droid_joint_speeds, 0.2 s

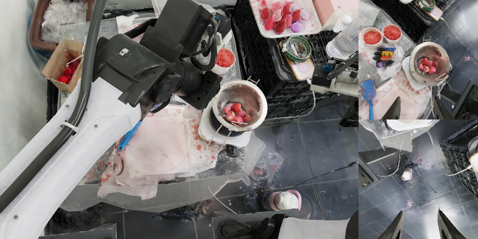R joints -30 95 99 -96 0 -91, 240 -367 231, -1 1 -100, 88 -48 -2, 44. L joints -40 102 96 -51 17 -3, 319 -97 229, 22 -56 -80, -70 -66 28, 42. Camera 118 1 682, 28 -8 -96, -10 -99 5

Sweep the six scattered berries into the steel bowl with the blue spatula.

[0.00, 0.00, 0.00, 0.00, 0.00, 0.00, 0.50, 0.00, 0.00, -0.01, 0.01, 0.00, 0.00, 0.54]
